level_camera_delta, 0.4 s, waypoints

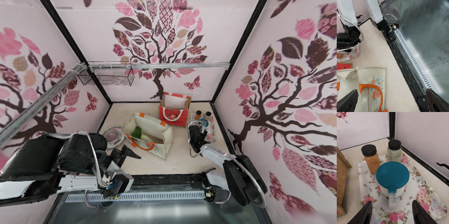R 254 675 394, 48 40 78, 85 0 -53, 59. L -138 418 65, 65 76 -4, -40 30 -87, 95. Camera 799, 0 77 64, 100 0 0

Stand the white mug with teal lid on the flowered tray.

R500499499498500499501 L500500500500500500501
